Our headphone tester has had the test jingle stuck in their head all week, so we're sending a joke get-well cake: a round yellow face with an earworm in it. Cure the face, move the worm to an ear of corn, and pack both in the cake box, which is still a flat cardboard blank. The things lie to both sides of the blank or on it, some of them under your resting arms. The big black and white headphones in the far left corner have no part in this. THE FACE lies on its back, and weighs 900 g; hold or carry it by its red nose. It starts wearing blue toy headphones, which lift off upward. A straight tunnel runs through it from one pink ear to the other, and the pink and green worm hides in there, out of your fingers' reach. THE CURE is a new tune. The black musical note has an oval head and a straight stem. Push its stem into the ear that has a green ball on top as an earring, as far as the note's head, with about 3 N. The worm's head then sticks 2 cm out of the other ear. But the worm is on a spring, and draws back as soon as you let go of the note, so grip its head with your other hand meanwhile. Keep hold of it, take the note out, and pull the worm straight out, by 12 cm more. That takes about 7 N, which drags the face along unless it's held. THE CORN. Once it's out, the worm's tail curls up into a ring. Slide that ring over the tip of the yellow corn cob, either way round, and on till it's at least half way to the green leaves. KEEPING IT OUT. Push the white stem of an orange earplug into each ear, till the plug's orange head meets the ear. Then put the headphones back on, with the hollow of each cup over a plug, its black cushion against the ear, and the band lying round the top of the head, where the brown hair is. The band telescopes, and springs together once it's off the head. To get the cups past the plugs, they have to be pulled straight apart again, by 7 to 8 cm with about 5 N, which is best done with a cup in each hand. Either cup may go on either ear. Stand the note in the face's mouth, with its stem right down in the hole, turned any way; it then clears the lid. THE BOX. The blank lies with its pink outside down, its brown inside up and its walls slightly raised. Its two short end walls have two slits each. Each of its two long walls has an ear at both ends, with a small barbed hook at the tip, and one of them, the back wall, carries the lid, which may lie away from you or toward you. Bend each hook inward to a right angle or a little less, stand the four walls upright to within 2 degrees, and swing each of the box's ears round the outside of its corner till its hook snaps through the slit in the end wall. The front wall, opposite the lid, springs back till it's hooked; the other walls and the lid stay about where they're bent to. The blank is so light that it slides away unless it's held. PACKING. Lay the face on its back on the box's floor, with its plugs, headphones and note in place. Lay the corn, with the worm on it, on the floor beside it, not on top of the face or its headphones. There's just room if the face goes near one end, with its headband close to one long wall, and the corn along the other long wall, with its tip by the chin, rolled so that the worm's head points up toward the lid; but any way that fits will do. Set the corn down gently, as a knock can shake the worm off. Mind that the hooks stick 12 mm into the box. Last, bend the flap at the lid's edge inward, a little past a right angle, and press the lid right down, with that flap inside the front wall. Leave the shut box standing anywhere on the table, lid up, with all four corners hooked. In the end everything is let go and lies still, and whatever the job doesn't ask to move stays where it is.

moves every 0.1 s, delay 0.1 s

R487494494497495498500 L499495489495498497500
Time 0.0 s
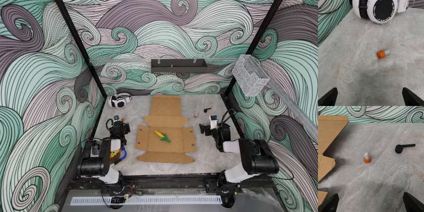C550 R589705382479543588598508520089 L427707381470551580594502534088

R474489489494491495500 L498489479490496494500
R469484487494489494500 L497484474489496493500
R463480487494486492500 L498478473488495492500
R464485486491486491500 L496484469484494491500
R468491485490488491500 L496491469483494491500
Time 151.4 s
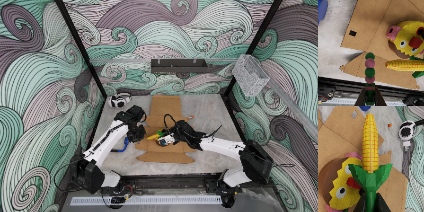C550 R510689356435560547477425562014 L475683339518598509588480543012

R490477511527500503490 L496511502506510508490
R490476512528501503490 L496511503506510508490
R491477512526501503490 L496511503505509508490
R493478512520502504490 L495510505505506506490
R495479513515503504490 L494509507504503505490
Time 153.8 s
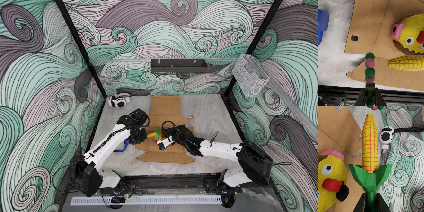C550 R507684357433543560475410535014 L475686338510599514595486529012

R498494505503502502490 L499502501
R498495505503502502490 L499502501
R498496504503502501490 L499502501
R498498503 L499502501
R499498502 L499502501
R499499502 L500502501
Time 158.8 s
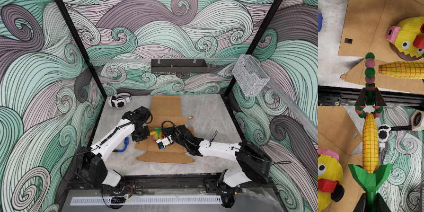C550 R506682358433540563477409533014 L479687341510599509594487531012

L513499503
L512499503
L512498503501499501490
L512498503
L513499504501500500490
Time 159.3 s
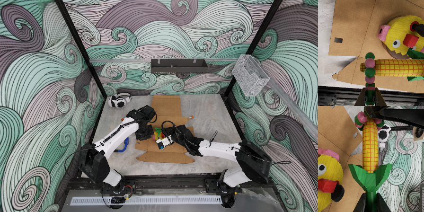C550 R506682358433540563477409533014 L485686342511599510594487530012

L513499505
L515499506501500498490
L516498506
L515498505502501498490
L514499505
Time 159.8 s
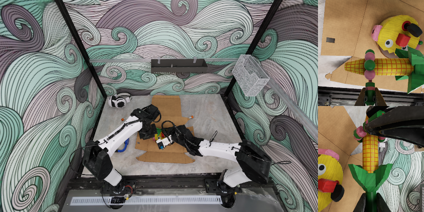C550 R506682358433540563477408533014 L489685344511599510595487530012

L513499505502501497490
L512499506502500497490
L512499507502500497490
L512499506
L510499505
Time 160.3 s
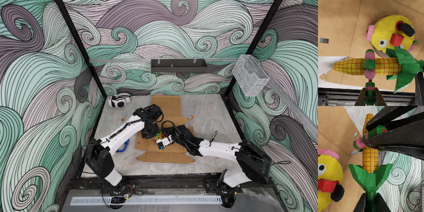C550 R506682358433540563477408533014 L493685344512599511595485529012

L507500504
L505500504
L505500504
L505500504
L505500504
L505500503
L505500503
L504500503
L503500503
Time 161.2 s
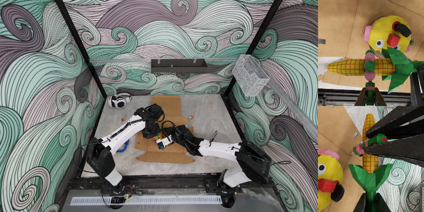C550 R506682358433540563477408533014 L494685345513599511594485529012

L503500503
L503500503
L503500503
L503500503
L503500502
L502500502
L502500502
L502500501
L501500501
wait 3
L501500501500500500514
L501500501500500500513
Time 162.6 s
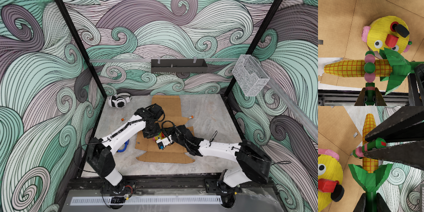C550 R506682358433540563477408533014 L495685345514598511594484529012

L501500501500500500511
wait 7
L499500500
L499499500
L497492499
L496485498
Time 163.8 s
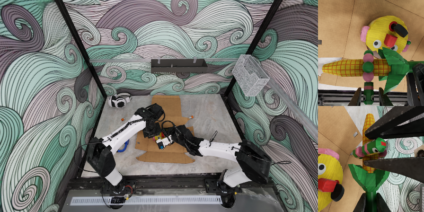C550 R506682359434540563477409533014 L495685346514598511594483529023

L494479497
L490478494
L480475491499500502500
L473472488
L465466487499501501500
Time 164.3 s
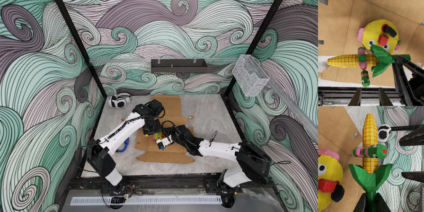C550 R506682358433540563477409533014 L495676346516598514594481528023

L460459486501501500500
L469468486
L480481485
L489494486497503501500
L492499490497502501500
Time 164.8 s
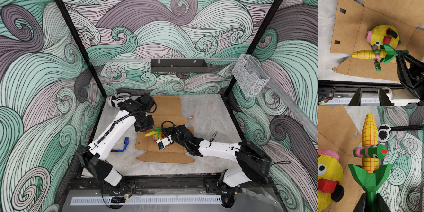C550 R506682358433540563477409533014 L487665346516597517594479528023

L494499492
L494498493
L494498494
L494498494
L494498494
L494498494
L494498494
L495498494
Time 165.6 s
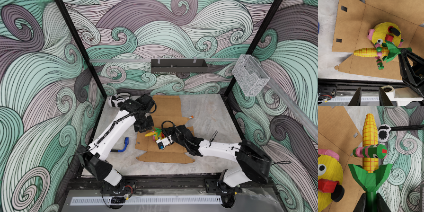C550 R506682358433540563477409533014 L486665345516598515594481527023

L497498495
L498498496
L498499497
L499500498
L499500498
hold
L499500498
L499500498
L499500498
hold
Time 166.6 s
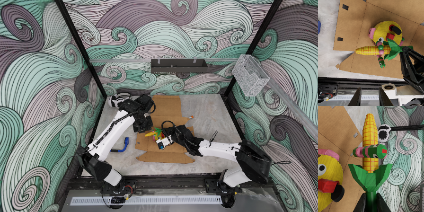C550 R506682358433540563477409533014 L485665344516598514594481527023

hold
L499502499
L500502500
hold
hold
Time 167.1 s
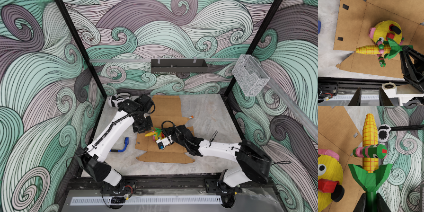C550 R506682358433540563477409533014 L485665343516598515594480527023

hold
R507499503493501502490 L485502502
R514499506487502503490 L470503503
R515498507486502503490 L467503502500501501500
R518495508484503504490 L469508508503506501500
R518493505482502505490 L474514515504511502500
R517493503482502506490 L477518520504512502500
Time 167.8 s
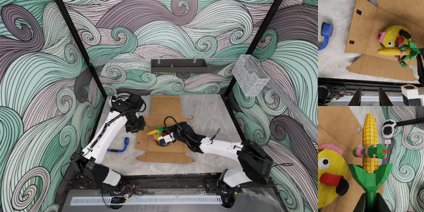C550 R510684361435547560479413545014 L474666345515598514594481528023

R518495502482502506490 L479519528506514502500
R517498500481501505490 L481521532508515502500
R517499500481501505490 L481524535508516502500
R517498500481501505490 L481526537508516503510
R517500499481501505490 L481527540508517503510
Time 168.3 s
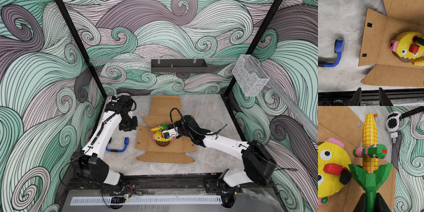C550 R517683366435554554486422561014 L463674352514598517597483516025

R516501498481501505490 L481526540508516502506
R516503498480501505490 L480526540508516502510
R516505498479500505490 L479526540508516502509
R515508498480500505490 L481525537508516503505
R515513497479500504490 L481526537508516503500
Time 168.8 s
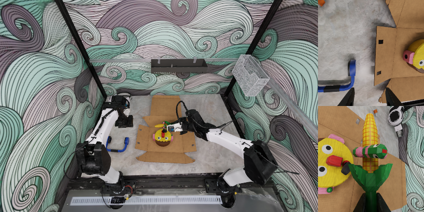C550 R524683369434559547493434574014 L453684364514597520599485500042

R514517495479500503490 L480526538508516503500
R513516495479500504490 L479526538508515502500
R514516496479500504490 L478527539509516502500
R515517496478500505490 L478527539509516502500
R512515495481499504490 L483523534508514502500
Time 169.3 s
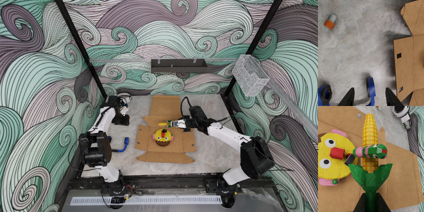C550 R530687372434564538498448585014 L444693374515596524598489484042

R512518493480499505490 L483523534508514502500
R512519493479499505490 L482522536509514502500
R514522494477500506490 L479522539509514502500
R516524494477501506490 L478521541510514503500
R514524492477500506490 L479518541511514503500
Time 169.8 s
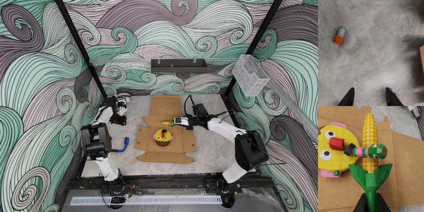C550 R535693375433568529503463593014 L435704383516595525595492469042

R512521491479500506490 L482515539511513502500
R508516490482499506490 L486510533509510501500
R508515488482499506490 L492505526508507501500
R507514488482499506490 L498501519506505500500
R508515489483499506490 L501499515505503500500
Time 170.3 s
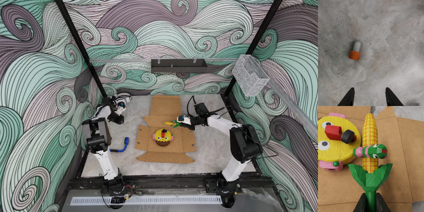C550 R540700377431570521507478597014 L429709391517594529591496459042

R506511487485499505490 L501499513504502499500
R505510486486498505490 L501499513504502499500
R503508486487498505490 L501500513504502499500
R504508487487498505490 L501500513504501499500
R505510487486498505490 L500500513504501499500
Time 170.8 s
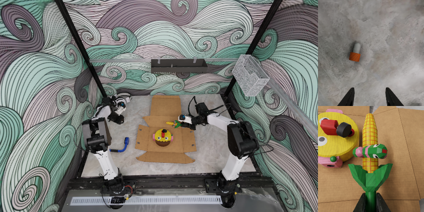C550 R542704379431570516509486599014 L429709391517594529590497457042

R506510487486498505490 L500500513504501499500
R505509486487498505490 L501500512503501499500
R503506484488498505490 L501500512503501499500
R501504483489498505490 L501500512503501499500
R500502484490498505490 L501500512503501499500
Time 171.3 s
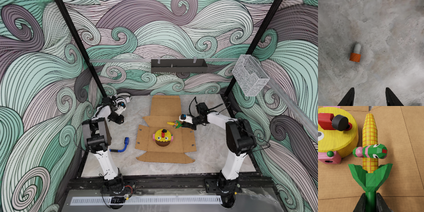C550 R544707379430571513510491599014 L429709391517594530590497457042

R500502485491498505490 L501500512503501499500
R500502485491498505490 L501501510
R500502485491498504490 L501501506
R500502485491498504490 L501500503
R500502485491498504490 L501500502
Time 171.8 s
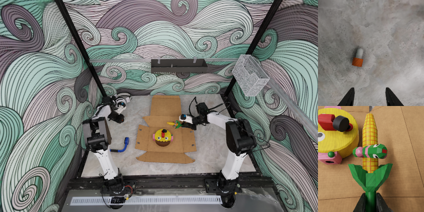C550 R544707379430570513510492599014 L429709394518593531590497456042

R500502485491498504490 L500500502
R500503485491498504490 L500500502
R501503486492498504490
R501502489493499503490 L500500502
R500501490495499502490
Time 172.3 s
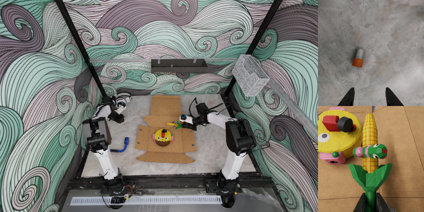C550 R544707378429569510509495599014 L429709394518593532590497456042

R500501491495499502490
R500501492495499502490
R500501492495499502490
R500501492496499502490
R500502492496499502490
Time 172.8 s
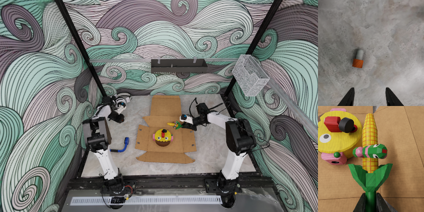C550 R544707377428569509509496600014 L429709394518593532590497456042

R500502492496499501490
R500502492496499501490
R501502492496499501490
R501502492496500501490
R500502492496500501490
R498508493496500501490 L494499506500507500500
R496514493496500501490 L488499513500514500500
R494520493496500501490 L485499514499518500500
R493525492495500501490 L486501508498519499500
R492527490494500501490 L494503496496514499500
R491526490495500501490 L502503490495509498500
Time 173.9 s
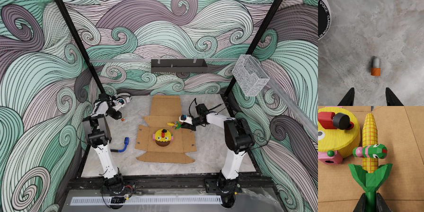C550 R543711379428568510509495599014 L424708403522592533582501443042

R493519490495500501490 L505503487495505498500
R494517490496500500490 L505502490496503498500
R495515490496500500490 L504501492497502499500
R495515489495500500490 L503501493497501499500
R496517488494500500490 L503501494497500499500
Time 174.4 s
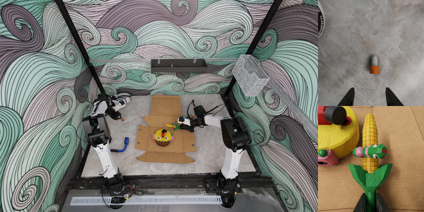C550 R541715379427568510509494599014 L424708402524592530579499438042

R497518488494500500490 L503501494497500499500
R497515488494500500490 L503501494
R497515487494500500490 L503501494497500499500
R496515487495500500490 L503502494497500499500
R497514486495500500490 L503502494497500499500
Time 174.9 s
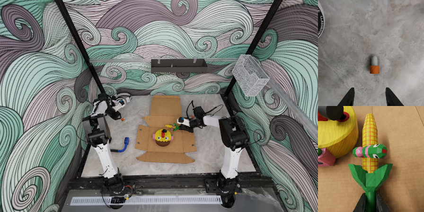C550 R540718380427568510509494599014 L424708402524592530579499438042

R498513486494500499490 L503502494497500499500
R498511487494500499490 L503502494497500499500
R499510488494500499490 L503502494497500499500
R499510488495500499490 L503501494
R499509488495500499490 L502501496
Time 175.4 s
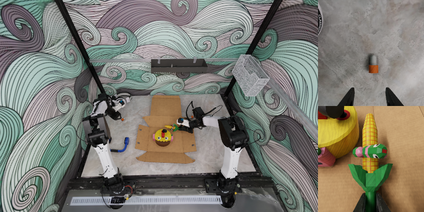C550 R540719379427568510509495599014 L424708401525592529579498438042

R499509488495500499490 L501501497
R499509488495500499490 L501500498
R499509488495500499490
R499509488494500499490
R499509488494500499490
R499509488494500499490
R499509488494500499490
R499509488495500499490
R500508489495500499490
R501507490496500499490
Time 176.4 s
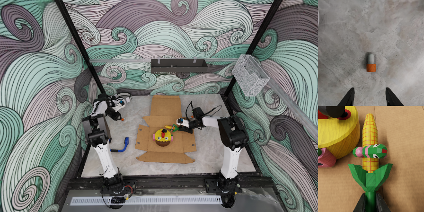C550 R539720378427568509508496600014 L424709400525593528579497438042

R502505493496501500490
R502505493496501500490
R501505493496501499490
R501505493497500500490
R502505493
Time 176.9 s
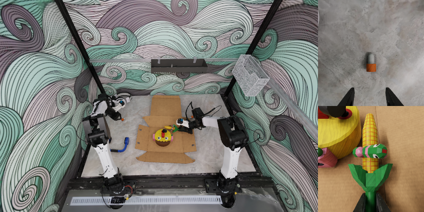C550 R539720378427568509509497600014 L424709400525593528579497438042

R501505493
R501505493
R501505493
R501505493
R501505493
R501503495
R501503496
R501503496
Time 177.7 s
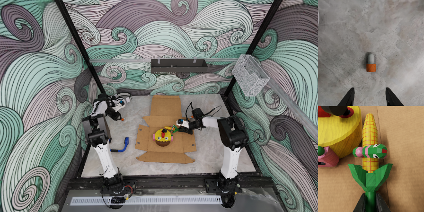C550 R539720377427568508509497600014 L424709400525593528579497438042

R501503496
R501502496
R501502496
R501503496
R501502496
R501502496
R501502496
R501502497
R501502497498500499517 L502511501
R501502497498500499517 L504522503
R501502497498500499515 L505530504
R501502497 L505535505
R501502497 L506533508
R501502498 L506530509
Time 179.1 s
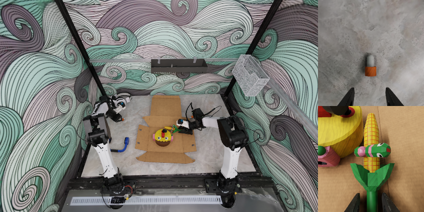C550 R539721377427568508509498600030 L425715400525593527579497438042

R509493498 L505524509
R516484497 L505521507
R524472499500500499500 L503517505
R528458504503499498500 L503514503
R524454508506498499500 L502511501
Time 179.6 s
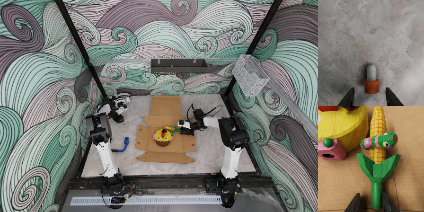C550 R543720374428570504509504600030 L426720402525592528579497438042

R522453516508494496500 L501510500
R523458518508492492500 L502510500
R526461521507491489500 L502510499
R532472523507490485500 L502510499
R536484521504489482500 L502510499
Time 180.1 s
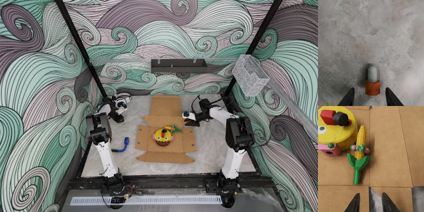C550 R550702384431572508503491600030 L426721403525592529579498438042

R534494516502490483500 L502510499
R536500516502490482510 L502510499
R538502518504489481510 L501509499
R531503514503491484506 L501508500
R532507515504491483500 L501508499
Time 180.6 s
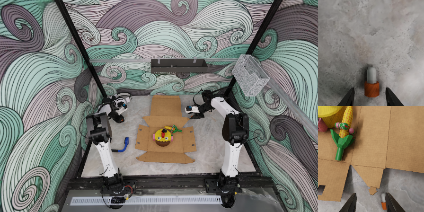C550 R560699396443582507490484598039 L427721403525592529579497438042

R533510515503491483500 L501508499
R528508513503492486500 L501508499
R528510513503493487500 L500508499
R527510509502494488500 L501508499
R525509512503494488500 L500507499
